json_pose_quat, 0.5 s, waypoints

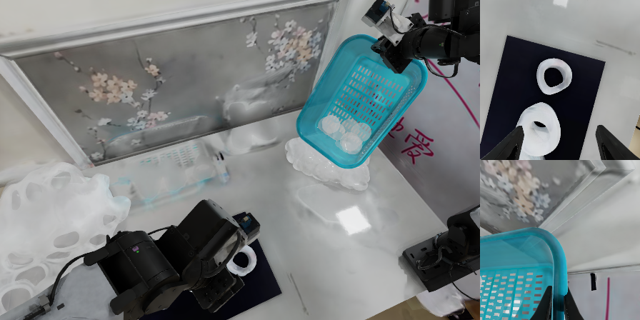R 423 -393 295, 84 -5 -54, 32 -76 56, 12. L 121 101 124, 11 -38 -92, -96 -29 0, 73. Camera -12 114 655, 54 -20 -82, -35 -94 0
{"right": {"position": [0.423, -0.393, 0.295], "rotation": [0.185, 0.828, 0.291, 0.442], "gripper": 0.012}, "left": {"position": [0.121, 0.101, 0.124], "rotation": [0.121, 0.787, -0.584, 0.159], "gripper": 0.073}}

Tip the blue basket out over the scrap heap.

{"right": {"position": [0.415, -0.416, 0.310], "rotation": [0.214, 0.800, 0.315, 0.463], "gripper": 0.000}, "left": {"position": [0.121, 0.101, 0.123], "rotation": [0.123, 0.787, -0.583, 0.159]}}
